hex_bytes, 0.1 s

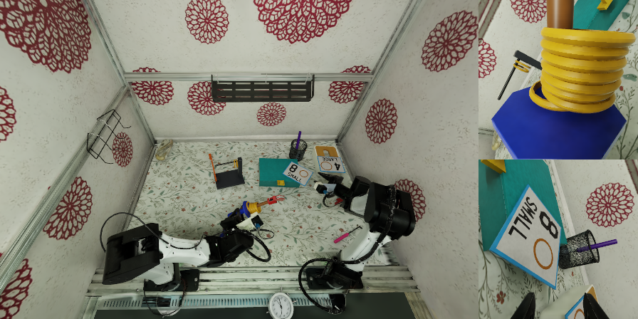R 382 784 534, -57 26 78, 25 -85 46, 40. L -2 756 344, 19 31 93, 53 77 -36, 19. Camera 885, 0 77 64, 100 0 0

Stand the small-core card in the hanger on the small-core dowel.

7DF7C48027CA82E72B92A800800800800800800FFF
